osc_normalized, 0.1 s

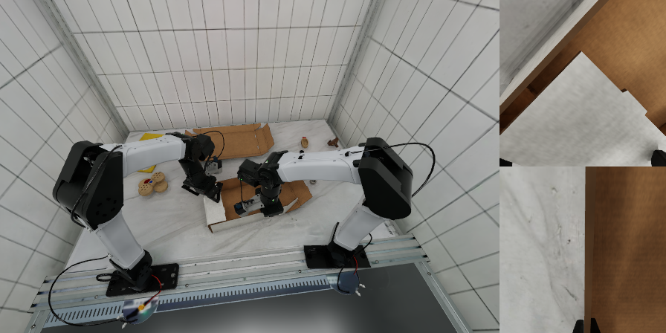R 160 -100 50, 1 -1 -100, 99 16 1, 2. L 240 113 67, -12 -16 -98, -55 -81 20, 92. Camera -164 -1 675, 66 -7 -75, -11 -99 0

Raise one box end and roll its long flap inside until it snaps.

[0.000, 0.000, 0.000, 0.000, 0.000, 0.000, 1.00, -0.020, -0.016, 0.001, 0.007, -0.006, 0.071, -0.13]
